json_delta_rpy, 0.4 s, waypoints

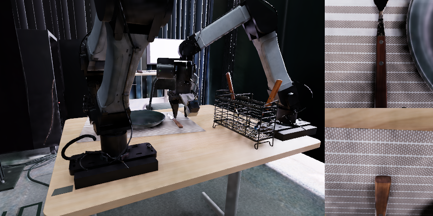R 185 30 54, 20 -4 -98, 13 99 -1, 42. L 225 313 59, 57 -9 -82, -15 -99 0, 41. Camera -423 365 249, 89 -38 -24, -39 -92 0

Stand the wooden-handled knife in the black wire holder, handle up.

{"right": {"position": {"x": -0.1, "y": 0.2, "z": -0.2}, "grip": 0.44}, "left": {"position": {"x": 4.6, "y": -2.1, "z": -4.2}, "rotation": {"roll": 0.1, "pitch": -0.2, "yaw": 0.1}}}
